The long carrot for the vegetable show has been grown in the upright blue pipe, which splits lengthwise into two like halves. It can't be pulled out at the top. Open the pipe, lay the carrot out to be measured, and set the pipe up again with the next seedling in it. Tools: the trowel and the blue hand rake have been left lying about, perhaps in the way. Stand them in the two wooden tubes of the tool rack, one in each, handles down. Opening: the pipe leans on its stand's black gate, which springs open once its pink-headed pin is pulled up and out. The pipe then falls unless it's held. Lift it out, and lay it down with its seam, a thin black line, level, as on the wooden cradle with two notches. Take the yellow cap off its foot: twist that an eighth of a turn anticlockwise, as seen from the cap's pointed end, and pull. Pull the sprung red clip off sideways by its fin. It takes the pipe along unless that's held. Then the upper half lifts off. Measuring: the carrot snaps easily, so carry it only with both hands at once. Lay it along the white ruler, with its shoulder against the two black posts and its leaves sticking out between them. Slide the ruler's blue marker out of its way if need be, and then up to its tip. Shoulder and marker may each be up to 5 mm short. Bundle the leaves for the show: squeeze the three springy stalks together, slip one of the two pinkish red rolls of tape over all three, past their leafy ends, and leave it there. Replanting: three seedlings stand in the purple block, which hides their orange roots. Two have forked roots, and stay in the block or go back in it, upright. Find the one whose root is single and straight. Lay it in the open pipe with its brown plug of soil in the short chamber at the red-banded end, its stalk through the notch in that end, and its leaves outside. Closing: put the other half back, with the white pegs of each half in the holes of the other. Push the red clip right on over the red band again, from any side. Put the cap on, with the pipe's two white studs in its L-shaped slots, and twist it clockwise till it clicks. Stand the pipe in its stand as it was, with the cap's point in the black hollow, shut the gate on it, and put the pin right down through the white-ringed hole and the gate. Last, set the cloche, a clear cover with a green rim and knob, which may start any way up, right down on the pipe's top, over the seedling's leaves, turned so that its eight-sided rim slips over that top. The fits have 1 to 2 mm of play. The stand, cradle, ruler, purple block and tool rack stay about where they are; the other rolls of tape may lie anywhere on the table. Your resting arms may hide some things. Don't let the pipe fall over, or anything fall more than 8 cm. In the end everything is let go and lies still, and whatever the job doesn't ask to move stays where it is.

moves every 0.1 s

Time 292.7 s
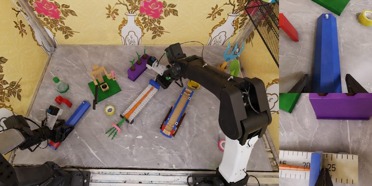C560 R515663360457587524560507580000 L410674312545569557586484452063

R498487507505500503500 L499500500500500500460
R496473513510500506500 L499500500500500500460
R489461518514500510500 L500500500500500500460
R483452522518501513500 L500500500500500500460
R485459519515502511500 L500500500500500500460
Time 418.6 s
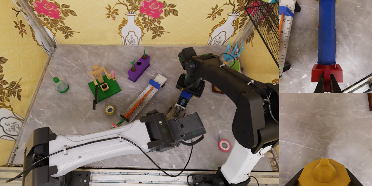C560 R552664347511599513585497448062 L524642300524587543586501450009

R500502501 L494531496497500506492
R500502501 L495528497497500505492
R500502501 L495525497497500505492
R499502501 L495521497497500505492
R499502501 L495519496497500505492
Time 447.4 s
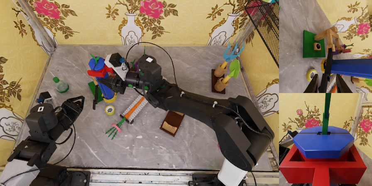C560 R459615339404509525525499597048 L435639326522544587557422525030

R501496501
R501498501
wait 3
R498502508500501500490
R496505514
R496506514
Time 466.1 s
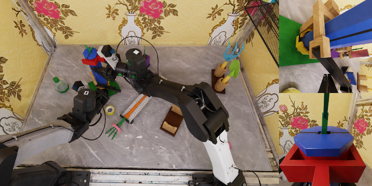C560 R448623359404505528528496596048 L455653344521547586560425527000

R500508500 L505489493503500497500
R500508500 L505488497504500496500
R500508500 L505487499504500496500
R500508500 L506486499505500495500
R500508500 L506485500505500495500
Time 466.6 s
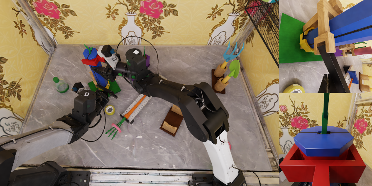C560 R448623359404505528528496596048 L455654343520549585561426529000

R500508500 L506484500505501495500
R500508500 L507484501506501495500
R500508500 L507483501506501495500
R500508500 L507483501506501495500
R500508500 L507483501506501495500
R500508500 L507483501506501495500
R500508500 L507483501506501495500
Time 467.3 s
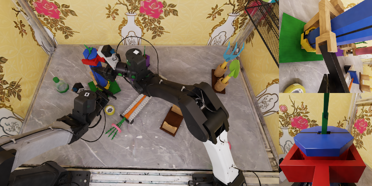C560 R448623359404505528528496596048 L455654343519550585561426529000

R500508500 L507483501506501495500
R500508500 L507483502506501495500
R500508500 L507484503506501496500
R500508500 L505486504505500496500
R500508500 L505487504505500497500
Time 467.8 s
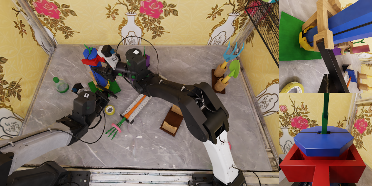C560 R448623359404505528528496596048 L455653342521549585560425528000

R500508500 L504488505505500497500
R500508500 L504488505505500497500
R500508500 L503488505505500497500
R500508500 L503488505505500497500
R500508500 L503488505505500497500
R500508500 L503488505505500497500
R500508500 L503488505505500497500
R500508501 L503489504504501497500
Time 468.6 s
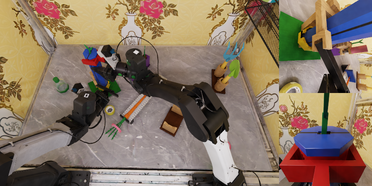C560 R448623359404505528528496596048 L456653342521548585559424528000

R500508501 L503490504504501498500
R500508500 L503492503503501498500
R500508500 L502495502
R500508500
R500508500 L500505499
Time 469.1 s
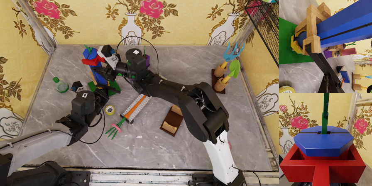C560 R448623359404505528528496596048 L456649343522542588557421523000

R500508500 L500506498497500501500
R500508501 L500506498497501502500
R500508501 L500507498497500502500
R500508501 L500507498497501502500
R500508500 L500510504496500502500
R500508500 L500513509495499503500
R500508500 L501514511494499503500
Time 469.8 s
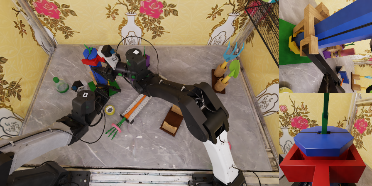C560 R448623359404505528528496596048 L457648344523541588556421523000

R500508500 L500513513494499503500
R500508500 L498512511494498503500
R500508500 L496513511494498503500
R500508500 L495513509494498503500
R500508500 L493514509494498503500
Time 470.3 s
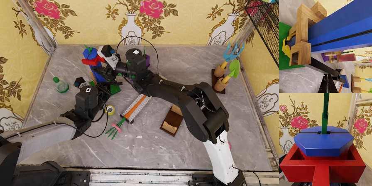C560 R448623359404505528528496596048 L458648349522542588556421524000

R500508500 L492514509494497503500
R500508500 L492514509494497503500
R500508500 L493514506494498503500
R500508500 L494514503494498503500
R500508500 L494514502494498503500
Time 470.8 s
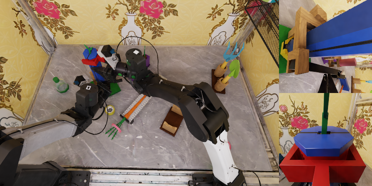C560 R448623359404505528528496596048 L458648350521542588556421524000

R500508501 L494514502494498503500
R500508500 L494514502494498503500
R500508500 L494514502494498503500
R500508500 L494514502494498503500
R500508501 L494514500495499503500
R500508501 L495513498495499503500
R500508500 L496511497496499502500
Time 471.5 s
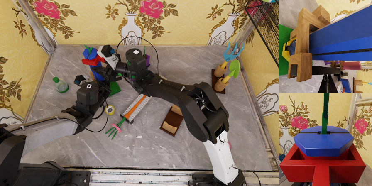C560 R448623359404505528528496596048 L457650352519544588557422527000

R500508500 L497509497497500502500
R500508500 L497508497497500502500
R500508501 L497507498497500502500
R500508500 L497507497497500502500
R500508500 L498507498
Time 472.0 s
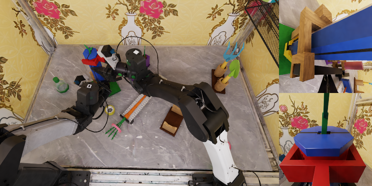C560 R448623359404505528528496596048 L457650351519545587557422527000

R500508500 L498506498
R500508500 L498506498
R500508500 L498506498
R500508500 L498506498
R500508501 L498505498
R500508501 L498505498
R500508500 L498505498
R500508500 L499504499
R500508500 L499504499
R500508500 L499504499
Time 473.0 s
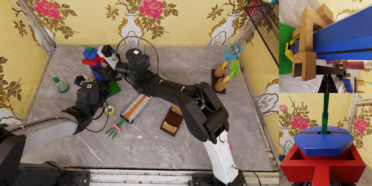C560 R448623359404505528528496596048 L457651351519546587557423528000

R503506497498500498518 L499504499
R506503494498500498518 L498504499
R516502490497501498517 L499504499
R524487488499502500500 L499503499
R534474488500503501500 L499503499
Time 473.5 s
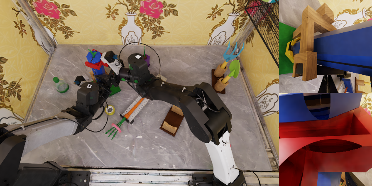C560 R452632356405513528528501596065 L457651351519546587557423528000

R540473489500504501500 L499503499
R530469492502503502500 L499503499
R523465498504503504500 L499502499
R517459501506503506500 L499502499
R517460501506502506500 L499502499
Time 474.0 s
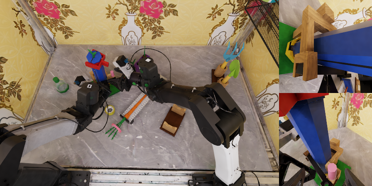C560 R463641356408524532535508593065 L457651351519546587557423528000

R511457499507501507500 L499503499
R509455500508501507500 L499502499
R507455501508501508500 L499502499
R506456501508501507500 L499502499
R506455502508501508500 L499502500
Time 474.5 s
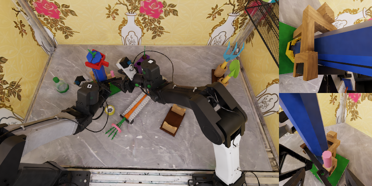C560 R466645357409526533537510592065 L457651351519546587557423529000

R505456502508501507500 L499502500
R505458502508500507500
R505459502508500507500 L499502500
R504460502508500507500
R503459500508500507500
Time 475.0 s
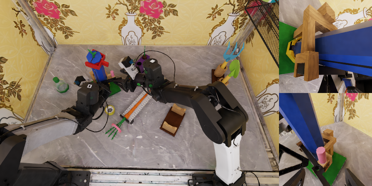C560 R468645358410527535539510592065 L457652351519547586558423529000

R501458499508499507500
R500458498508499507500
R499457498509499508500
R499457498509499508500
R499456499509499508500
